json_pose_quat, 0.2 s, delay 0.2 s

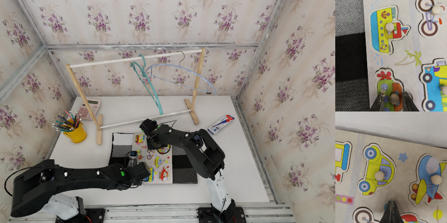R 345 -13 27, 35 8 -93, 18 -98 -1, 0. L 181 90 30, 49 -2 -87, -7 -100 -2, 26. Camera -134 -65 875, 65 -1 -76, -1 -100 1
{"right": {"position": [0.345, -0.013, 0.027], "rotation": [0.024, -0.979, -0.090, -0.179], "gripper": 0.000}, "left": {"position": [0.181, 0.090, 0.030], "rotation": [0.002, -0.967, 0.038, -0.251], "gripper": 0.026}}

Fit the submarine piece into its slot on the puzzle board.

{"right": {"position": [0.344, -0.014, 0.044], "rotation": [0.033, -0.977, -0.088, -0.191]}, "left": {"position": [0.185, 0.084, 0.075], "rotation": [-0.071, -0.955, 0.018, -0.288], "gripper": 0.028}}
